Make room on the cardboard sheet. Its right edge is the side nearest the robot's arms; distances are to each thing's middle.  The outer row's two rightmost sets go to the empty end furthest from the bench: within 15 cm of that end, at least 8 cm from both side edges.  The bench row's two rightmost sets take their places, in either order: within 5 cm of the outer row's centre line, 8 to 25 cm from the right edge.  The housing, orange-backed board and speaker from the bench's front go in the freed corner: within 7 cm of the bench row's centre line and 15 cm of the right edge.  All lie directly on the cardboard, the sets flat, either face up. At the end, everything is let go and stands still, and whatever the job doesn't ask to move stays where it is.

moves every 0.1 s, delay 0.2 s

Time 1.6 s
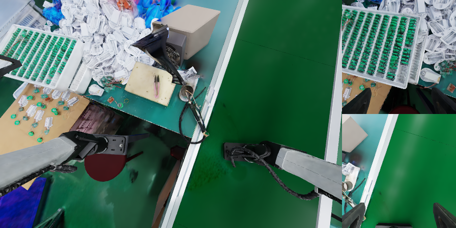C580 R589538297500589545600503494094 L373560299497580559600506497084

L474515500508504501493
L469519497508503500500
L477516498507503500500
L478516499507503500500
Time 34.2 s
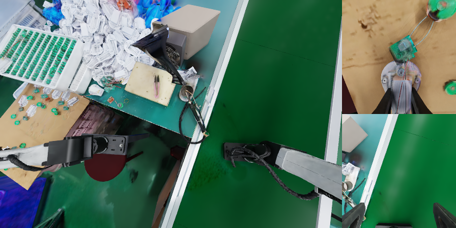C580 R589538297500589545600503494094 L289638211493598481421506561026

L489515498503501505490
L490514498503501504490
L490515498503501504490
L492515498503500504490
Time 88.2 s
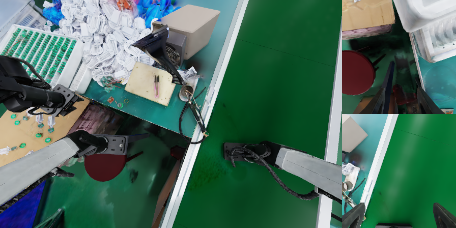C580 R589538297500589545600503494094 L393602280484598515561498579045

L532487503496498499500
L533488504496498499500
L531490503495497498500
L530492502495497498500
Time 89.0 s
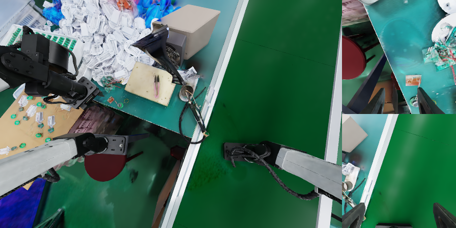C580 R589538297500589545600503494094 L416600284493600507565500576045

L514493499
L513493500498500499500
L511493499
L510493499498500499500
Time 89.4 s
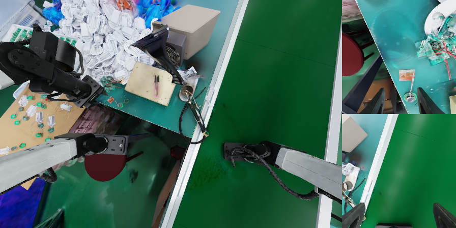C580 R589538297500589545600503494094 L420600285494600505564500577045

L510493498
L510493498498501499500
L508493497
L505494497
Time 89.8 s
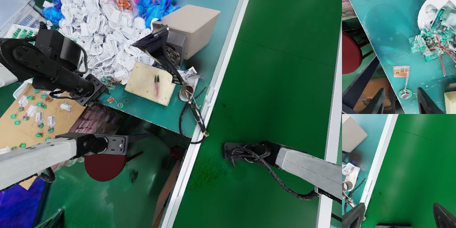C580 R589538297500589545600503494094 L423600286496600504564500577045

L502494496
L501494496
L501494496
L501494496
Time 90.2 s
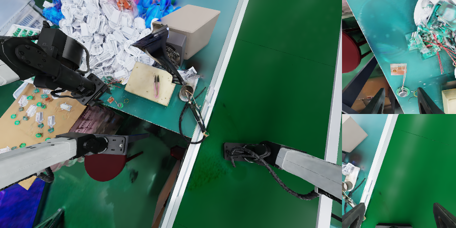C580 R589538297500589545600503494094 L424600286496600504564499577045

L501495497
L501496497
L500497499
L499497500
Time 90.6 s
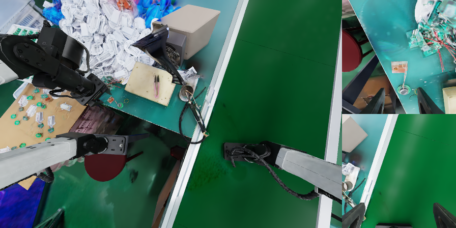C580 R589538297500589545600503494094 L424599285496600502565501576045

L499497501
L499498502
L499499502
L499500501
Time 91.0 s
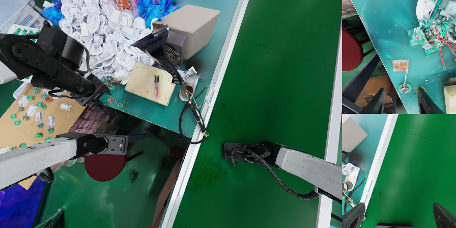C580 R589538297500589545600503494094 L424598285496600502565501576045

hold
L497508504
L495515505500499500500
L494521507
L494522505500499500500
L495523501
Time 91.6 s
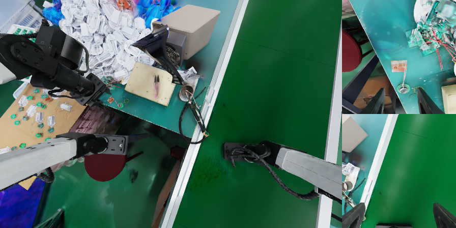C580 R589538297500589545600503494094 L424599286496600503564500577045

L496522500
L496521500
L496521500
L496520500
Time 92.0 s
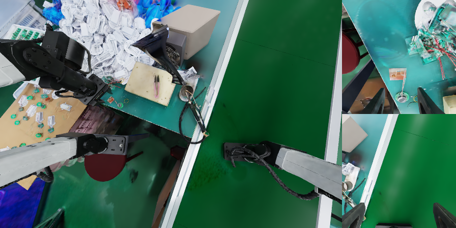C580 R589538297500589545600503494094 L423602287496600504563499578045

L496520499
L496521498498500500500
L497518497
L498515497
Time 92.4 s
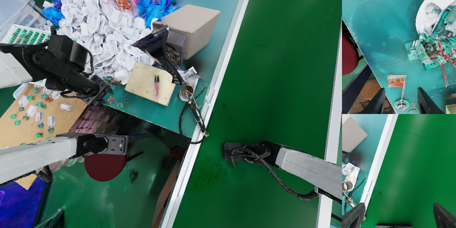C580 R589538297500589545600503494094 L423605288496600504563499578045

L498512497
L498511496
L498511495
L498511495
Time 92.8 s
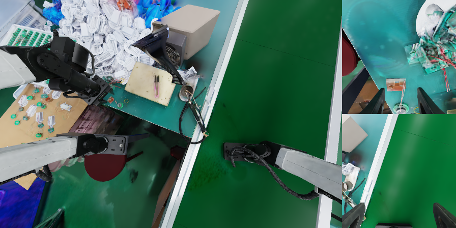C580 R589538297500589545600503494094 L422606288496600505563499578045

L498510495
L499506497
L500502500
hold
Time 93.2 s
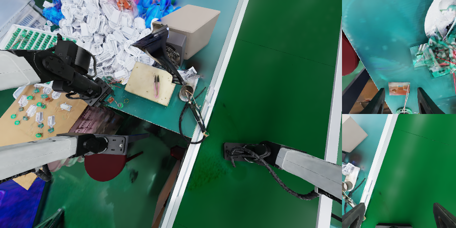C580 R589538297500589545600503494094 L422609287496600502563501578045

hold
hold
L500502499
L500504499
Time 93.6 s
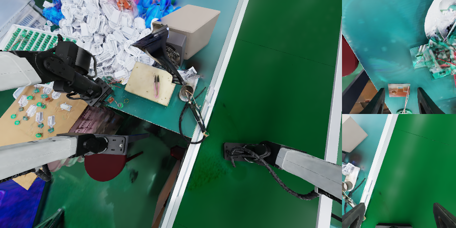C580 R589538297500589545600503494094 L422609287496600503563500577045

L500504499
L500503499
L500503499
L500503498
L500503498
L500503498
L500503497
L500503497
L500503498
L500503498
L500503497
L500503497
L500503498
L500503498499500500460
L500503497499500500460
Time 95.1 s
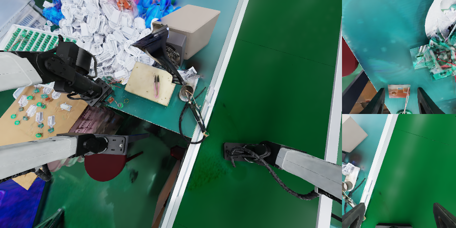C580 R589538297500589545600503494094 L422610287496600503563500577045

L500503498499500500473
L500503498499500500473
L500503498499500500473
L500492497
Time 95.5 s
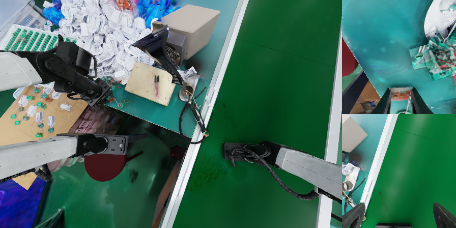C580 R589538297500589545600503494094 L422610287496600503563500577027

L501482497
L501468498
L502455498
L502460500
L502473497
L501487492
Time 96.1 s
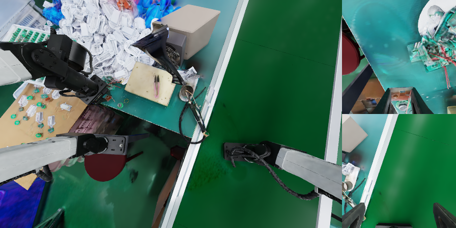C580 R589538297500589545600503494094 L422603288496600504563500577027

L501490493
L501490497
L502490499
L502491501
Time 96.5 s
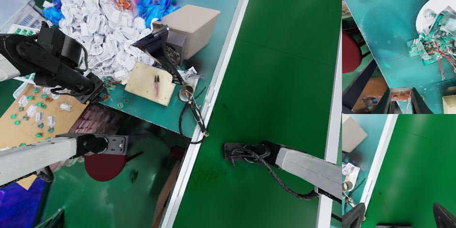C580 R589538297500589545600503494094 L422601287496600502563501577027

L501492502
L501496501
hold
hold
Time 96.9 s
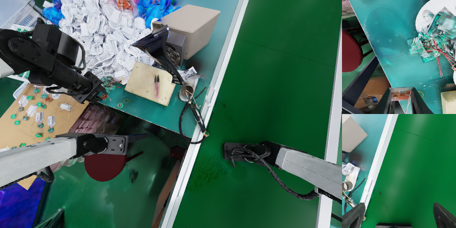C580 R589538297500589545600503494094 L422598287496600502563501577027

hold
hold
L486499495502499503490
L472497490504498505490
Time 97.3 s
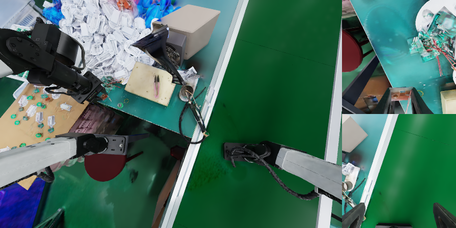C580 R589538297500589545600503494094 L422598287496600502563501578027

L467498487504498506490
L459503484503499508490
L456507483501501509490
L455507485502501509490
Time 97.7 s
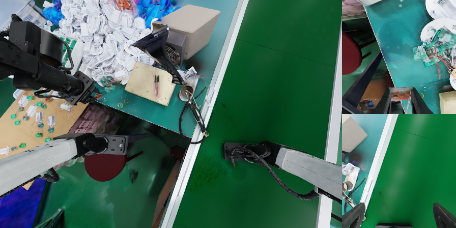C580 R589538297500589545600503494094 L416595286495599509559496580027

L454507490504502509490
L453508494505503509490
L456509498505503508490
L456510499504502508490
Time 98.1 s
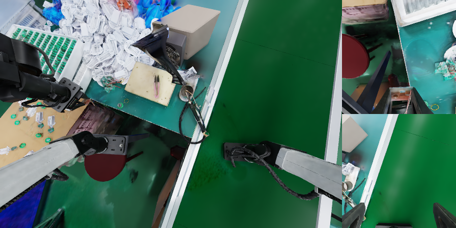C580 R589538297500589545600503494094 L403596280489599510555498583027

L455511500505502508490
L454513500504501507490
L455519497502499505490
L456523496500499503490
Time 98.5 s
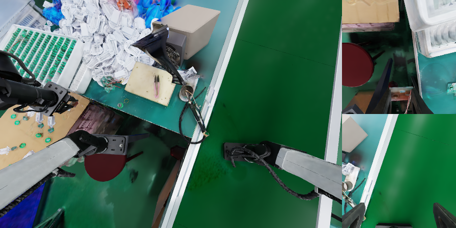C580 R589538297500589545600503494094 L390597278483598513551497586027

L456524494500498502490
L466520497501499502490
L466520500501500501490
L464521501501499500490
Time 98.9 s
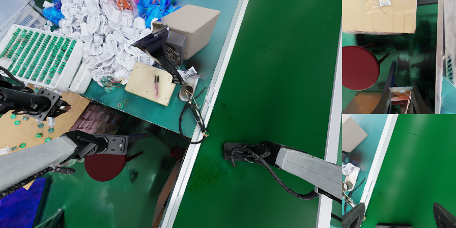C580 R589538297500589545600503494094 L378603274481598509545500589027

L461523499501498499490
L458524500501498499490
L457525502501498498490
L462523503
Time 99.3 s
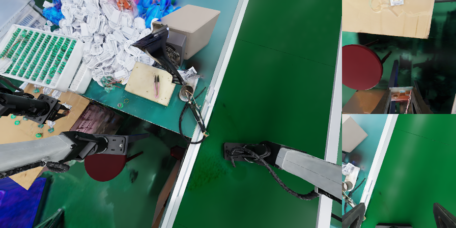C580 R589538297500589545600503494094 L369609271486599504540502592027

L462524502501499498490
L462525501501498498490
L463525501501498498490
L463528501501498498490
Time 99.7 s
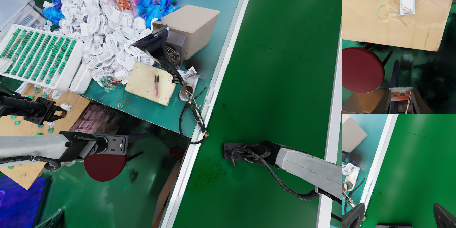C580 R589538297500589545600503494094 L359616270490599502536502593027

L464529501501499498490
L463531501501500498490
L467536500501500498490
L473539499
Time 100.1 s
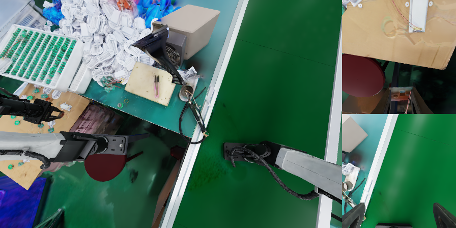C580 R589538297500589545600503494094 L348623270493600500532502595027

L479539499501501498490
L483535499501501498490
L486531500
L490528500
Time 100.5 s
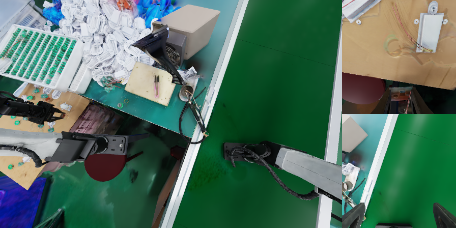C580 R589538297500589545600503494094 L340632270496600499531502595027

L494526500
L495524499
L495522499
L495521499
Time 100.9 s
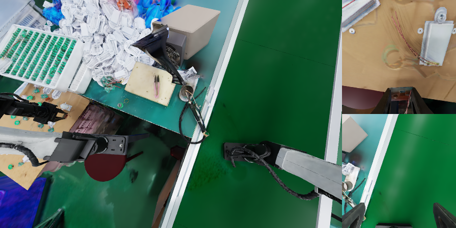C580 R589538297500589545600503494094 L337637271496600499531502595027

L495521499
L496522498
L497520498
L497517497
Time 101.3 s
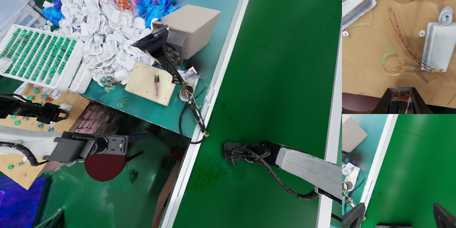C580 R589538297500589545600503494094 L337640271496600499531502595027

L498514497
L498513498
L499514497
L499513497
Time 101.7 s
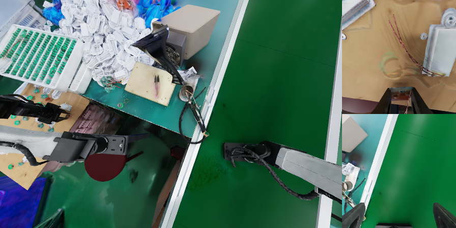C580 R589538297500589545600503494094 L336641271496600499531502595027

L500512497
L500507499
L499502501
hold
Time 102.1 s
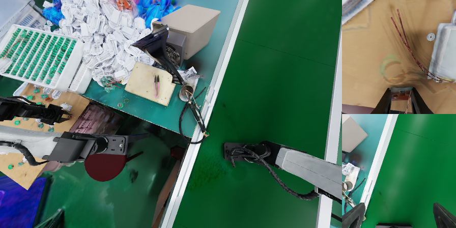C580 R589538297500589545600503494094 L336644270497600500531501595027

hold
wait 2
L501500500500500499515
L501500500500499499515
L501500500500500500513
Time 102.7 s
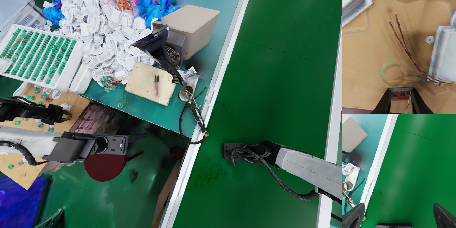C580 R589538297500589545600503494094 L336645271496600501532500595028

hold
hold
hold
L498482501500500501500
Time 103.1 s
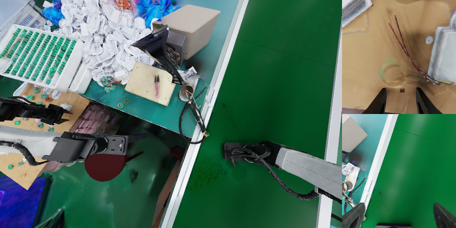C580 R589538297500589545600503494094 L335645271496600501532500595041

L495463502501500503500
L501443500501503504500
L506425498502506505500
L522435492501510503500
L539456486499513500500
L552478481497515496500
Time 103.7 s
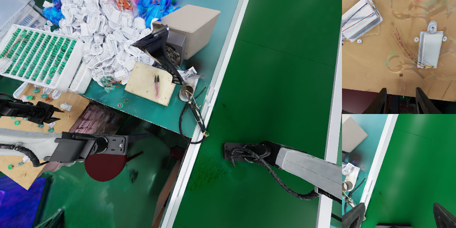C580 R589538297500589545600503494094 L334631271490599503534500594041

L543489485497512495500
L537486488499513497500
L534482489500515500500
L542481486501518501500
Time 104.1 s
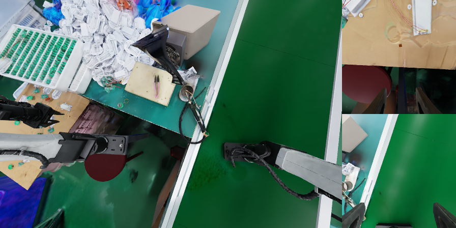C580 R589538297500589545600503494094 L346625266494600502545501590041

L530484491501514501500
L530485493501515501500
L533485493501517501500
L542485491501519500500
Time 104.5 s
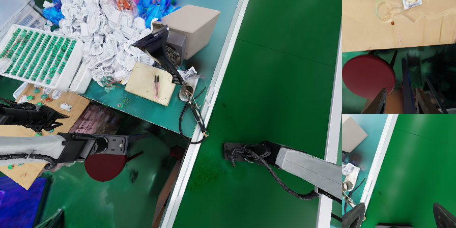C580 R589538297500589545600503494094 L356621263494600503556500583041

L545482493501520501500
L547482497501522500500
L546485498500521499500
L547486500500520498500
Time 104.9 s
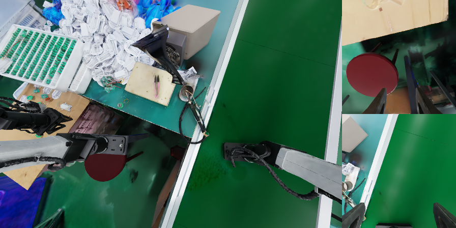C580 R589538297500589545600503494094 L367617260493600505569501573041

L550487500500520498500
L549488500500519498500
L550488500500519497500
L551489501499519497500
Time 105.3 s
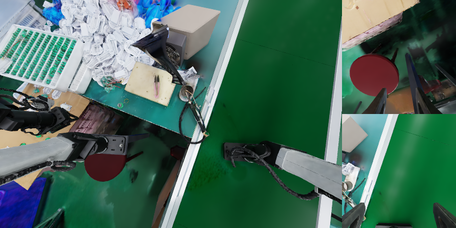C580 R589538297500589545600503494094 L379612262492599508582502557041

L549491500499518497500
L551492500499517496505
L551493500498515496505
L540496497498510496500
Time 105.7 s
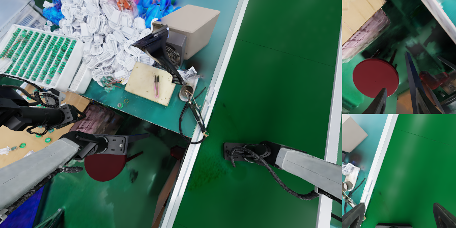C580 R589538297500589545600503494094 L391608265492599511593503537042

L537496496497508497500
L536496496497507497500
L542494501498511498500
L539492502498511499500
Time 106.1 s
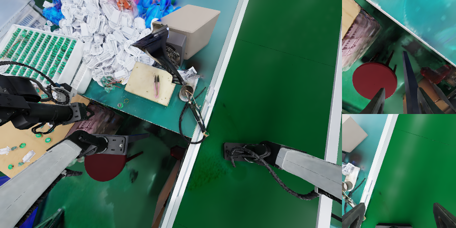C580 R589538297500589545600503494094 L403605269496599513598501520045

L536491503499509500500
L534488507500509501500
L531486511501508502500
L527486511501507502500
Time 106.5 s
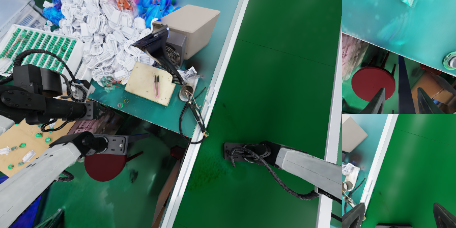C580 R589538297500589545600503494094 L417604271502599511600498500045

L521488509501505503500
L512492506501502503500
L509492505502501503500
L507492507503501503500
